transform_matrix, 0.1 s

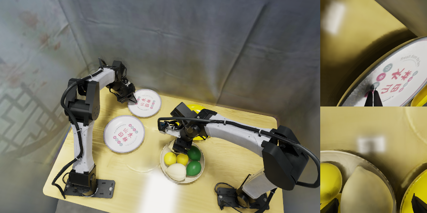R 204 -47 70, 9 25 -96, 97 -23 3, 86. L 436 181 21, 3 -51 -86, 32 -81 49, 0. Camera -129 24 855, 54 2 -84, 6 -100 1
right matrix: 0.214 0.973 0.091 0.204 0.940 -0.230 0.250 -0.047 0.264 0.032 -0.964 0.070; gripper: 0.086
left matrix: 0.946 0.324 0.027 0.436 0.293 -0.812 -0.506 0.181 -0.142 0.486 -0.862 0.021; gripper: 0.000

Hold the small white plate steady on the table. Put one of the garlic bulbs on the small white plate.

right matrix: 0.224 0.973 0.053 0.196 0.946 -0.230 0.229 -0.054 0.235 -0.001 -0.972 0.054; gripper: 0.085
left matrix: 0.937 0.348 0.000 0.428 0.302 -0.814 -0.496 0.183 -0.173 0.465 -0.868 0.009
